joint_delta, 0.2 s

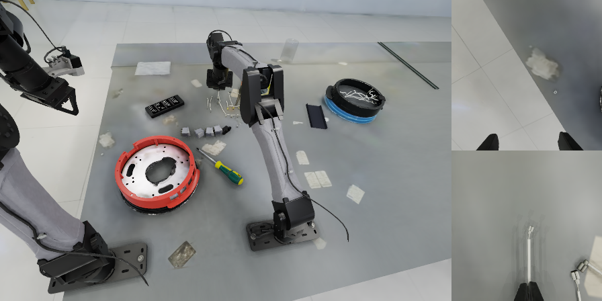R joints 10 153 143 -53 10 18, 608 -151 30, 45 -9 -89, -20 -98 0, 3. L joints 16 110 106 -79 7 46, 380 319 160, 13 -8 -99, -50 -86 0, 51. Camera -80 1 555, 55 -18 -81, -19 -98 9

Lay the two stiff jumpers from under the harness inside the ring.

R521436474486517508497 L500500500500500500501
